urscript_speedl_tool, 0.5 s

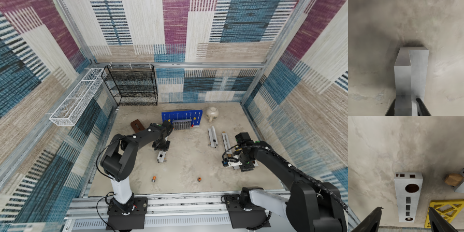R 385 745 238, 19 98 3, -12 -1 99, 63. L -88 770 340, 0 100 1, 97 0 -25, 26. Camera 799, -1 77 63, 100 1 0

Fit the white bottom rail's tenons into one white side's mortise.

speedl(in_tool([0.000, 0.000, -0.001, 0.00, 0.00, 0.00]), a=5) # right
rq_move(79) # right
speedl(in_tool([0.000, 0.000, 0.000, 0.00, 0.00, 0.00]), a=5) # left
rq_move(184) # left
